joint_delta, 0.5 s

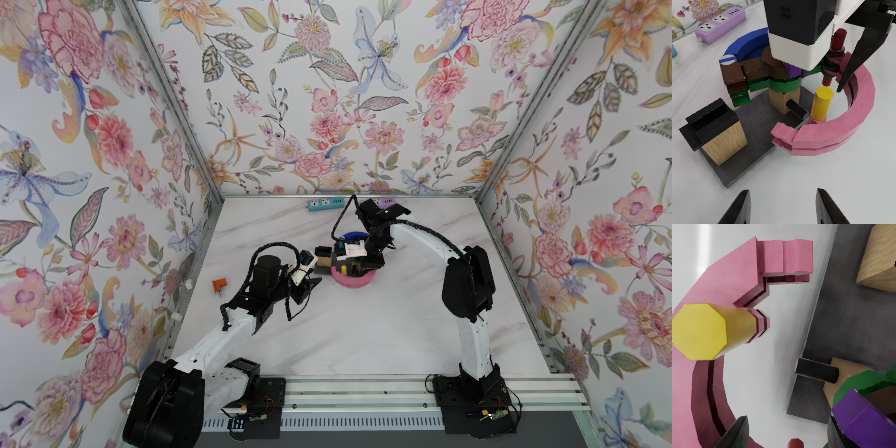R joints 34 122 108 -68 -17 -62, 342 -18 106, -6 31 -95, 99 12 -2, 44. L joints -18 63 29 2 29 16, 282 129 143, 56 -68 -47, -77 -64 1, 36. Camera -128 70 892, 63 -1 -77, -1 -100 0

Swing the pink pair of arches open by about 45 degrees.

R502484477518499502510 L500500500500500500501
